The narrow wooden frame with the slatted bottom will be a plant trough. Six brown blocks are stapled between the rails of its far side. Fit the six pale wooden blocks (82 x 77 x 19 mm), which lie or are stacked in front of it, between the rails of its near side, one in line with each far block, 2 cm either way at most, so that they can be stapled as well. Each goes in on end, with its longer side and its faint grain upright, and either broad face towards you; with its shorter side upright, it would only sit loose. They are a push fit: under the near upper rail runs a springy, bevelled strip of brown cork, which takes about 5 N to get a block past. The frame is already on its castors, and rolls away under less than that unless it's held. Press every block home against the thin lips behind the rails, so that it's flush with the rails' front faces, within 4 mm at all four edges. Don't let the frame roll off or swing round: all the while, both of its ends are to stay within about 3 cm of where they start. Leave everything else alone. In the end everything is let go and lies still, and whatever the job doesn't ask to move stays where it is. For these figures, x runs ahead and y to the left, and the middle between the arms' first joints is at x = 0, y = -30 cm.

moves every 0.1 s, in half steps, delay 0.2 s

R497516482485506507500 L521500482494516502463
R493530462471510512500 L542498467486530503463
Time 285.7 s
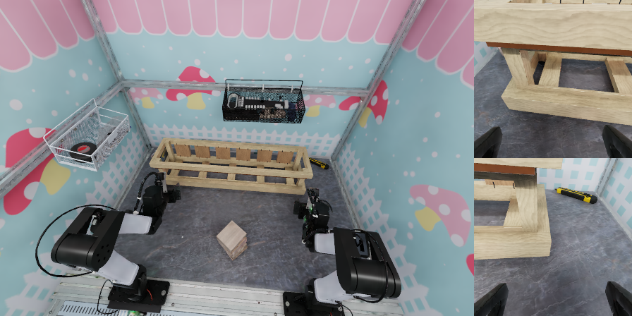C545 R589689364523538590597487481094 L425685382493533594600500507094

R484526447461516519500 L555486462486546505481
R475518442456522524500 L563474463488554505500
R459506437452526526500 L568476469487558507500
R452504429450530528500 L568472473487558507500
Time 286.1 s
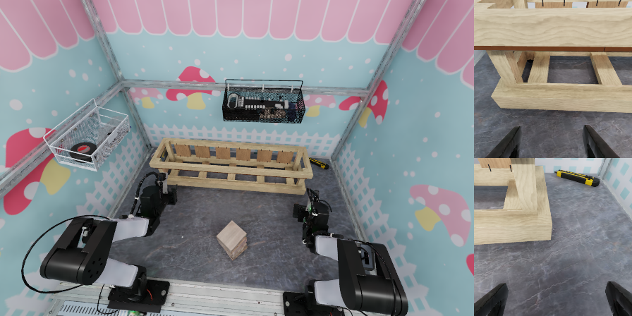C545 R587691360523549584597491479094 L430682378505536593600501494057

R469512434457526519500 L551472484492544505500
R469512432459528517500 L547466488496540502500
R463506433459528517500 L545468490496538502500
R449486438463526517500 L548460492496536502500
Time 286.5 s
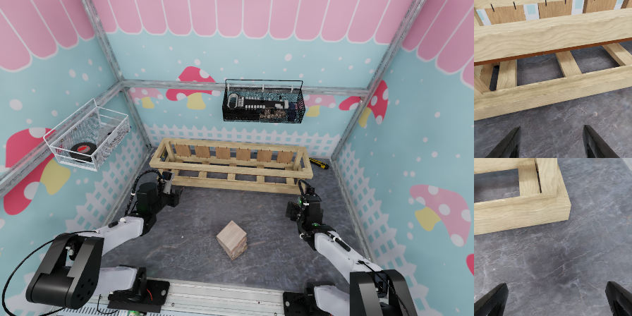C545 R578689354521566572596499473094 L439679374527542587595502469057

R443472444469524518500 L548448496500536502500
R445474442471526516500 L550448494502536504500
R443476440469526514500 L552452494500536504500
R460484449475522510500 L544462493500530502500
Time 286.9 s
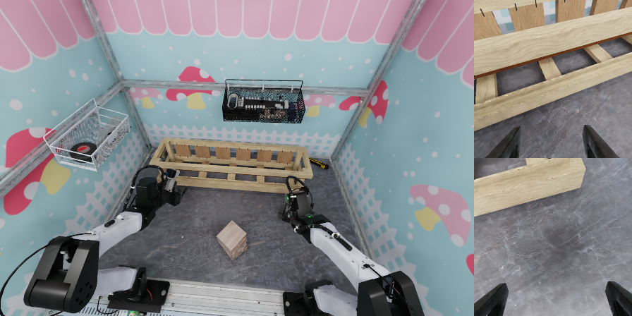C545 R567686347517579559594504467094 L445675374540545580589502455057

R460486453475522508500 L548460492500530502500
R456488451475522508500 L550462494500532502500
R438480455473518512500 L556458496500536502500
R453482464479516510500 L546466498500530502500
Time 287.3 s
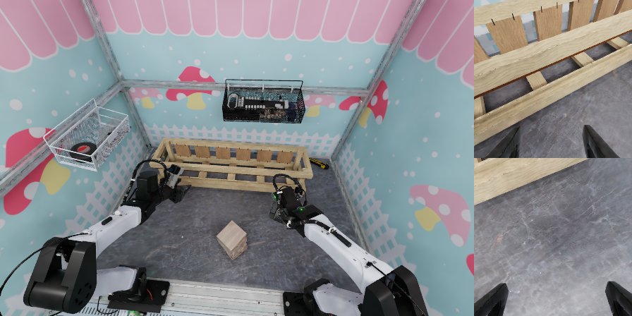C545 R557683341514586549591508460094 L450670373550546574582502443057

R453484462477516510500 L548470496498532502500
R446486456475516512500 L552472494498534502500
R430482455471514514500 L558464497498538502500
R451486464477512510500 L546470494500530500500
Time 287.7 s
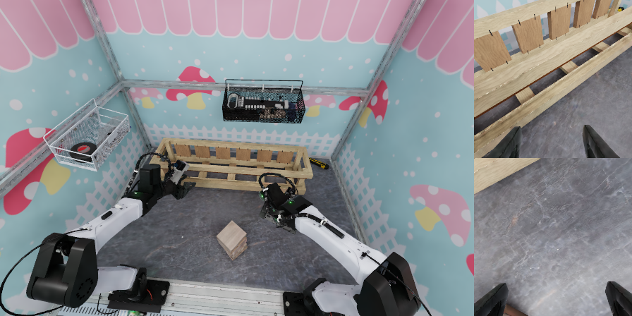C545 R546679337510591540589510455094 L457665374559547566574503432057

R453486462477512510500 L546470494498532500500
R449488458473512510500 L548474494496534500500
R430482455471512514500 L556468498496538502500
R422482456469512516500 L560466497498542502500
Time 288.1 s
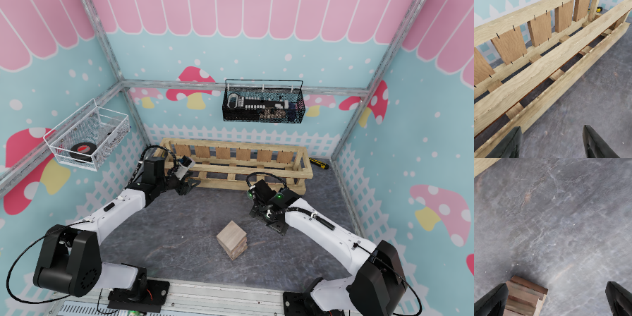C545 R536676334504595530586512451094 L463662375567548556563502423057

R424484454467512517500 L560470495496544502500
R434486455467512515500 L554476494496542500500
R432488457465512517500 L556480494492546501500
R429488459465510517500 L558480494492552501500
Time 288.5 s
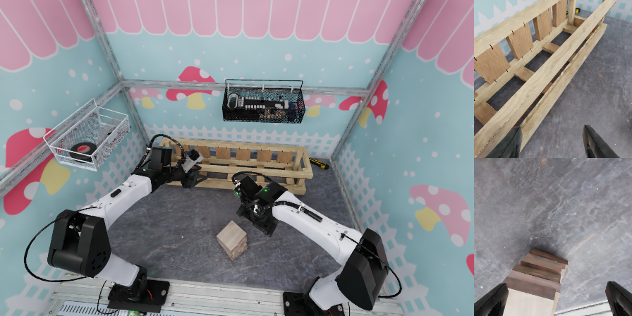C545 R522673330494598519583515446094 L471657377575550543549503413057

R449492468473508512500 L545484490494542500500
R455494469471508512500 L544488495494542500500
R459496469467510515500 L542490499492544501500
R460500475463510517500 L546490521492548501500
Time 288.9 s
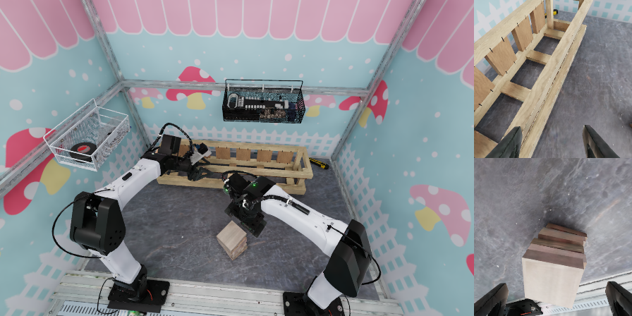C545 R511672326484599507579516441094 L478654380581552527531502405057

R470508478463512517500 L540498519492548501500
R484508479469510512500 L528506500490540499500
R495504486480508506500 L519510488488532499500
R499502490488504501500 L515508485490526497500
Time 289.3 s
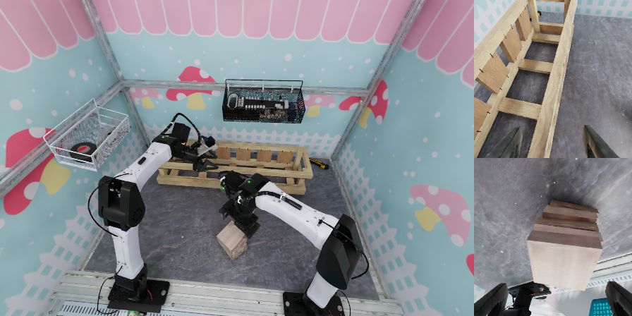C545 R504672323475597493575515436094 L485653389583554512512503401057

R503502492492502499500 L513504491492522497500
R504504494492502497500 L511504493492518497500
R506504494494502496500 L510506493492516495500
R506504496494502496500 L510504493492514495500
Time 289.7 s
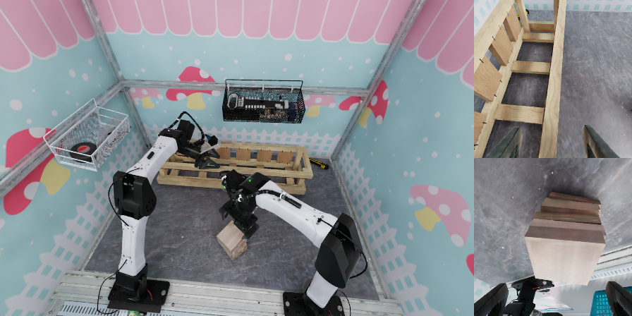C545 R503672323472595490574514434094 L486655391583555503502502400057

R506502498 L510504493492514495500
R506500498 L510502497492514495500
R504498498 L507502491492512495500
L505502484490508495500
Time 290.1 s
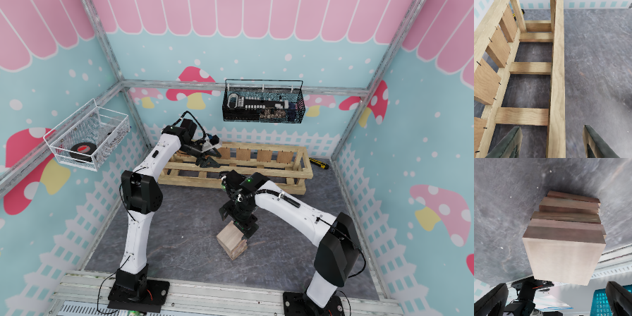C545 R503672323473595488573513433094 L487656393583556499496503400057

L502502478488506495500
L505498482490504495500
L505496484492504495500
L505496486491504493500
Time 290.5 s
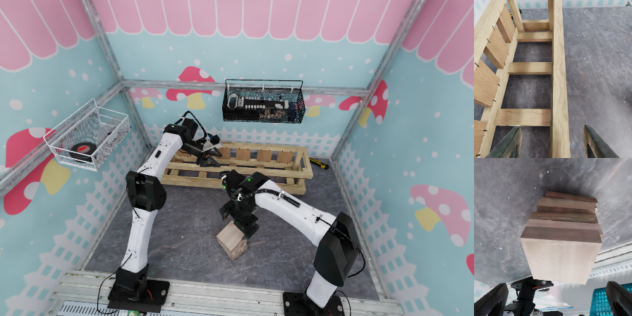C545 R504672322473595487573512433094 L487656394583556496494502400057

L505496488494504494500
L503498492494502496500
hold
hold
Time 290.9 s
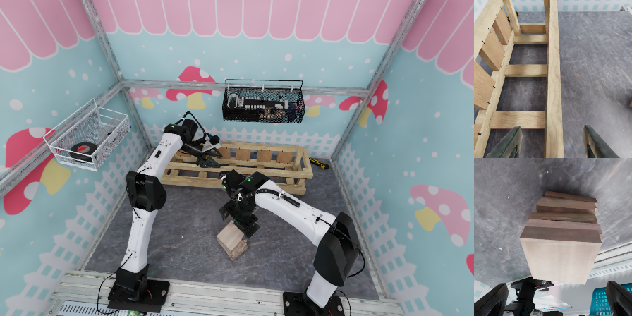C545 R504672322473595487573512433094 L488656392584554494493499400057

hold
hold
hold
hold
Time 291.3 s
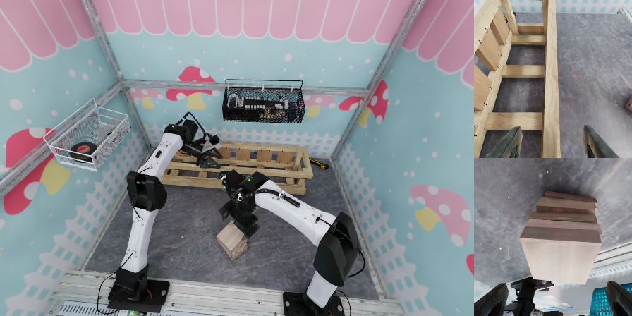C545 R504672322473595487573512433094 L488656391584554492492498400057

hold
hold
R500516504496500496500 L505508508508500499500
R500534506491500491500 L507512515516498499500
R500544504489502489500 L507522510514498499500
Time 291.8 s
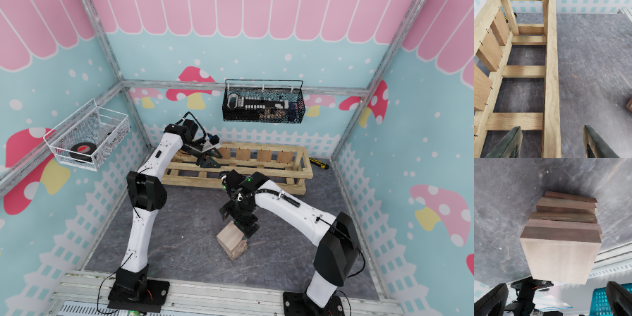C545 R504672322473595487573512433094 L488656392584553493492498400057

R504546502489502487500 L504512502514500499500
R506538500491500491500 L502490500516500499500
R506538500491498491500 L500482500516498499500
R506534500491498491500 L498482496512498499500
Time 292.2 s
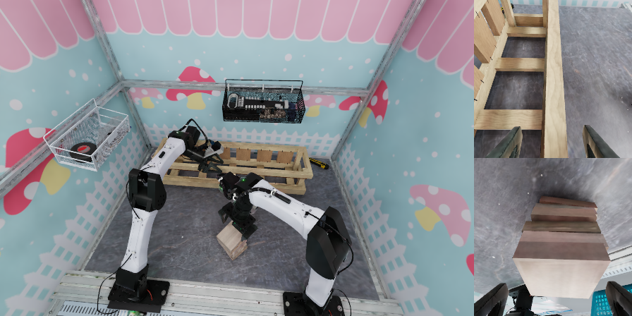C545 R503678323478596483573505432094 L489665392584554491492496400057

R506530500493498492500 L498484494508498499500
R506518500496498494460 L498478496508498499500
R506508500498498498460 L498476496508498499500
R506506500500498498460 L498476496508498499500
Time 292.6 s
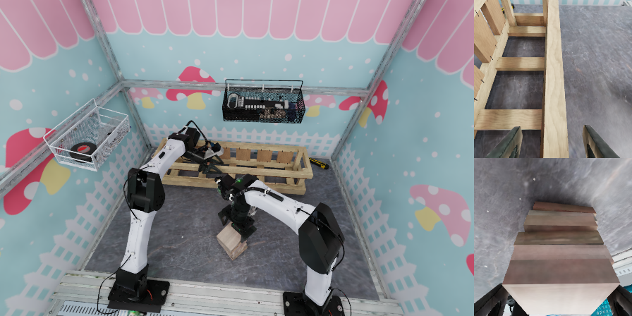C545 R503682323481596479573499432085 L489667392584553492492498400057

R506506500500498498460 L498476496508498499500
R506506500500498498460 L498476496506498502500
R512484497500498494490 L498480496506500502500
R520464496499498490490 L498486496
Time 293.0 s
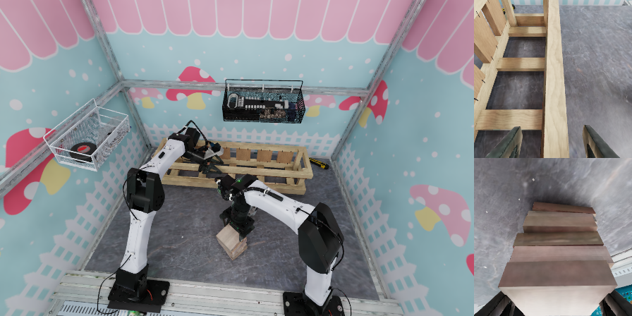C545 R503682323482596479573499432077 L489667392584553493492499400057

R523446506513494485490 L498492496
R527442516531490482490 L498498496
R536450521540486477490
R540450523548484476490 L498494500
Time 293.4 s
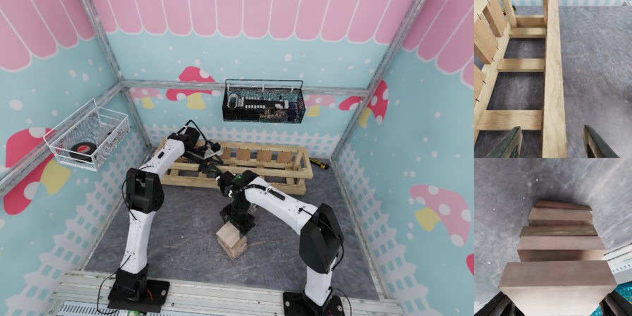C545 R504677324484597482574500432077 L489666392584553493492499400057

R545444533555482480490 L498492500
R549444540557482482490 L498492500
R558452550559482481490 L498492500
R562466551556482478490 L498496500
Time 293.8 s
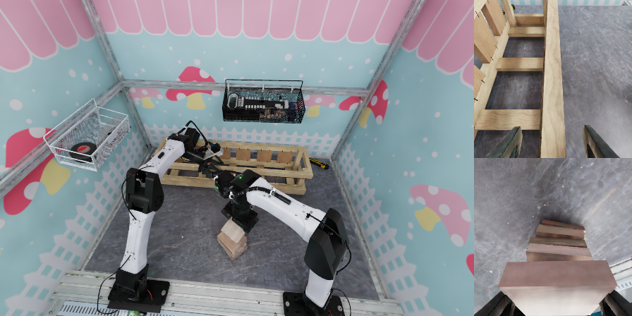C545 R509672328494600500579505438077 L489666392584553493492499400057

R565474557556482478490
R565474565559482479490
R568474573561482481490 L500504500
R570470579563482481490
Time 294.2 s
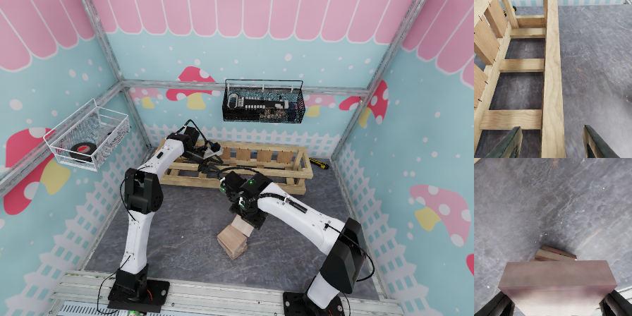C545 R518669333503597523585510448077 L488665392584554494492501400057

R573470587565482481490
R571470589567482481490
R569468589567482483490
R565464591567482483490
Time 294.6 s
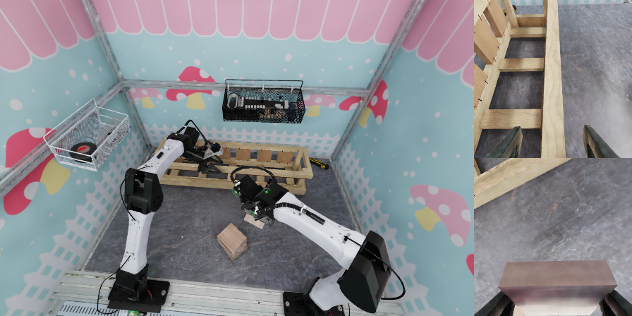C545 R529669340508589545590513458077 L488665392584554494492501400057

R540460575555486490490
R538456575557488490490
R542456579561486489490
R537460563551490490490
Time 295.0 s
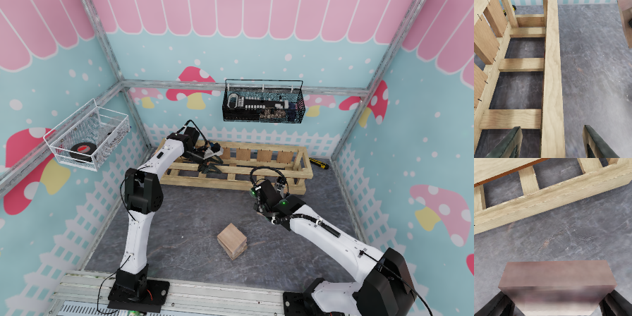C545 R540670349510577563594513469077 L488665392584554494492501400057

R543452567555492490490 L500502500500500498460
R540442573563488491490 L500502500500500498460
R550448572571486488490 L500502500500500500461
R554444574573486488490 L500498500500498500481
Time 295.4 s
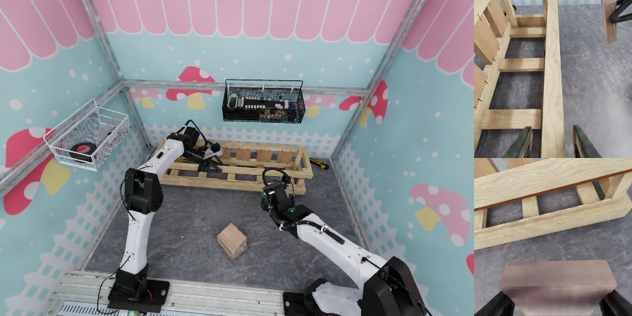C545 R548672356511564576597512477077 L488666391584554494492501400029

R542444571573484486490 L500498500500498500481
R535442567571484486490 L500498502500500500481
R518444551558486492490
R513448543554488492490 L502498500
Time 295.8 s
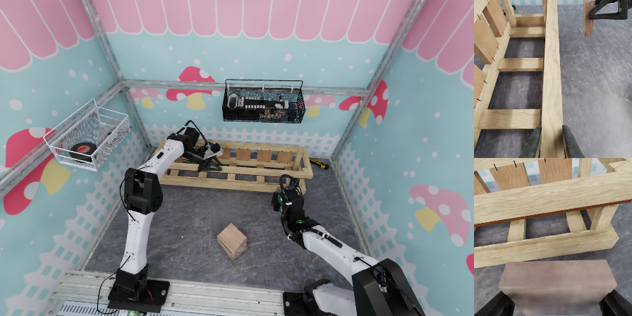C545 R560675364512546588598507482077 L488666391584554494492501400019

R509444539552488494490 L502498500500502498490
R515458533548492492490 L504498498
R510458523540492495490 L504498498
R502450522538492497490 L504498498
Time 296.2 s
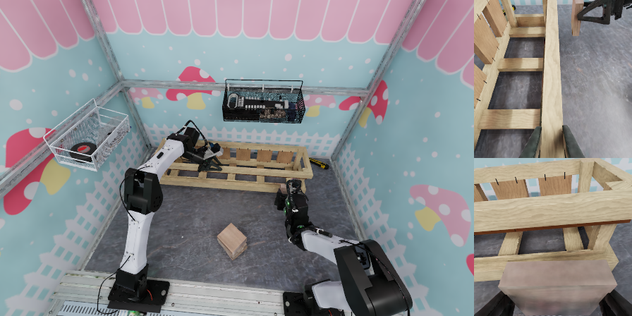C545 R564678369511533594599503488077 L488666391584554494492501400019

R500448520538492499490 L504498498
R501458518534494497490 L504498498
R501466514530496498490 L504498498
R501464512528496498490 L502498498
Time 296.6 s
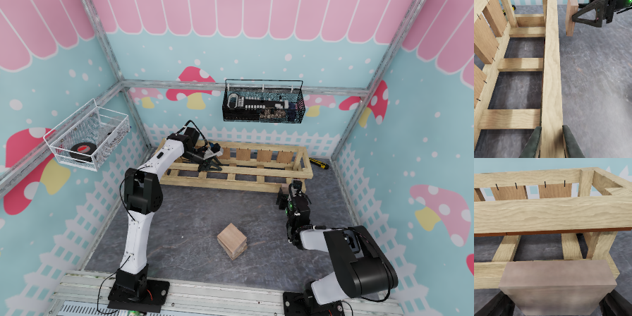C545 R566679372509525596600501491077 L488666391584554494492501400019

R503462512528496498490 L502498498
R505464510528496498490 L502498498
R502464506524496500490 L502498498
R498460502522498500490 L502498498
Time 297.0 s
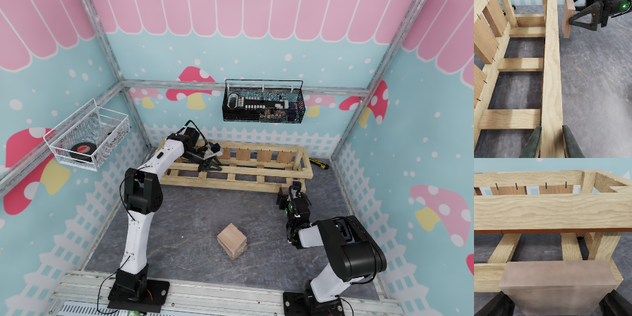C545 R567681374508521598600499492077 L488666391584554494492501400019

R496456500522498502490 L502498498
R498458500520498502490
R498464498518498501490
R498466498516498501490
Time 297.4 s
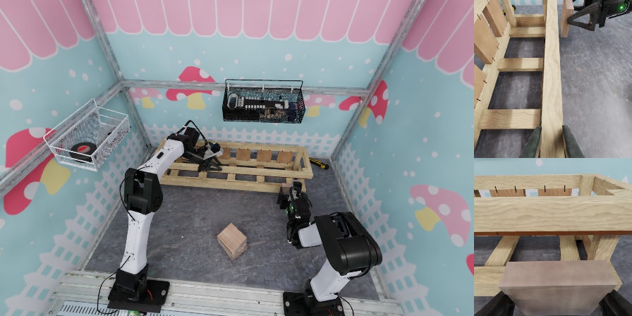C545 R567680375508518598600499492077 L488666391584554494492501400019

R498470498514500501490
R498474500510500501490
R500480500508500501490
R498488500
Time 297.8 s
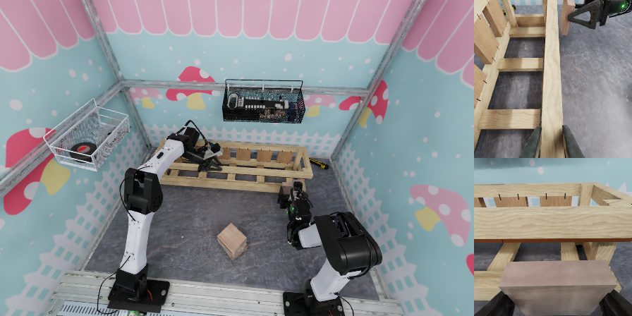C545 R567678375507514599600499493077 L488666391584554494492501400019

R498490500
R500494500
hold
hold
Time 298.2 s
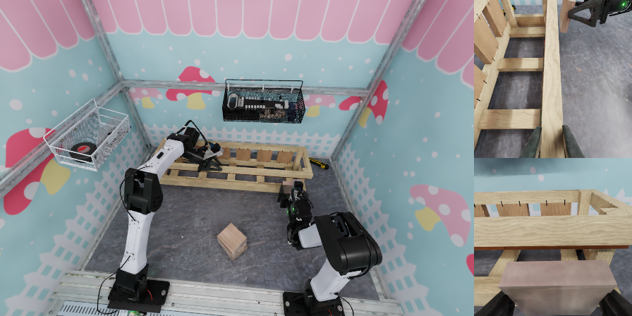C545 R567676375507511599600500493077 L488666391584554494492501400019

hold
hold
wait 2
R500504500
R500504500
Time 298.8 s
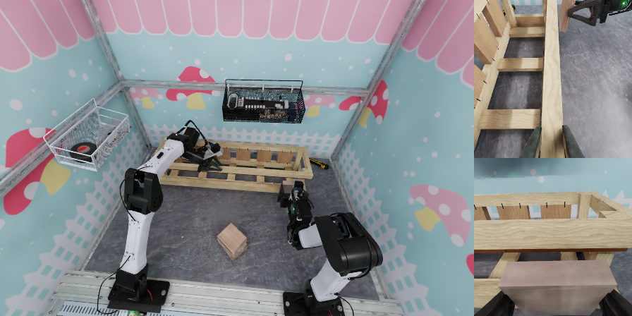C545 R567676375507510599600500493077 L488666391584554494492501400019

R501510512
R500514524500502502490
R501514534
R501510540
R503504534
R504504528
R506524520498502500490
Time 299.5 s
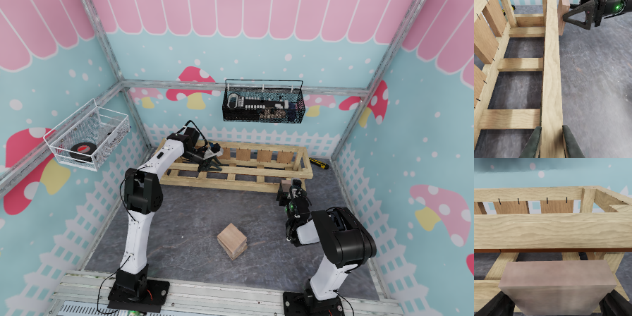C545 R566678378507511599600499493077 L488666391584554494492501400019

R505540514492502499490
R505542512484500499490
R505550508474500500490
R505552508468500500490
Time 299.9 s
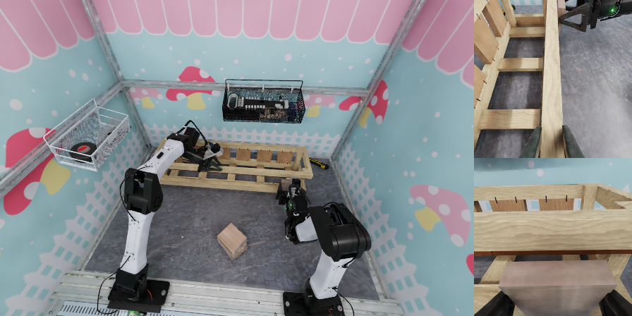C545 R567680380508511599600500492077 L488666391584554494492501400019

R504556504462502499490
R504554504460502499490
R506554504460502499490
R504546506464500501490
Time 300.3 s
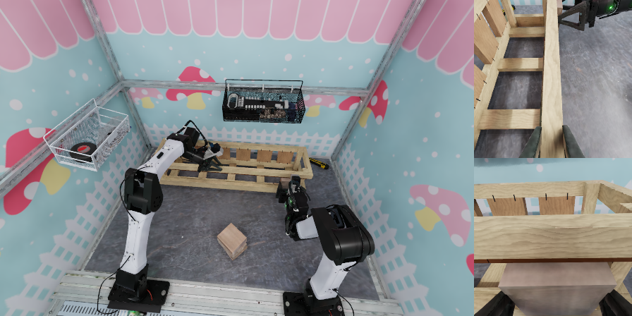C545 R567679382508517598600500492077 L488666391584554494492501400019

R505536510468500500490
R505520516478498500490
R504506522488498501490
R504504522494498500490
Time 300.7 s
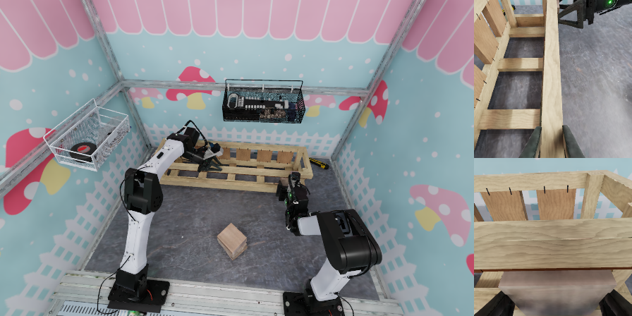C545 R567680383508526596600500492077 L488666391584554494492501400019

R506504520
R503504518
R503504516
R505504516
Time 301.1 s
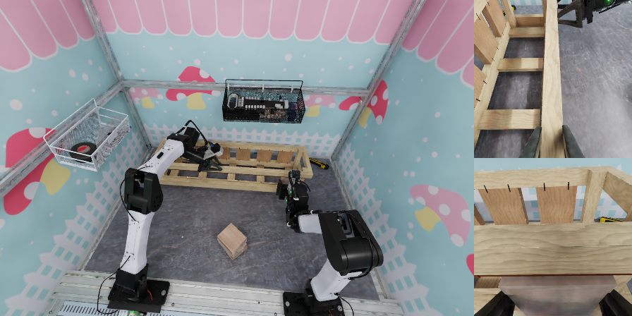C545 R567680385507528596600500493077 L488666391584554494493501400019

R505504516
R505504516
R503504512
R503504508
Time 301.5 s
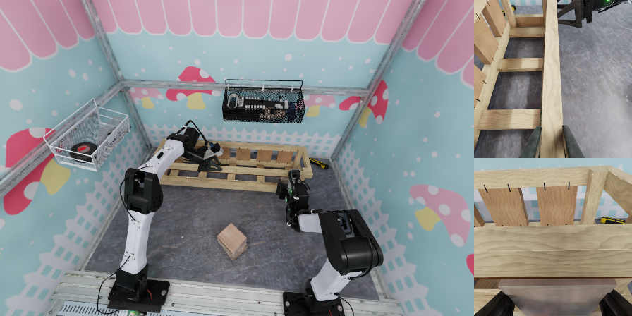C545 R567680385506529596600500493077 L488666391584554494493501400019

R502504504
R502504504
R502504502
R502504502
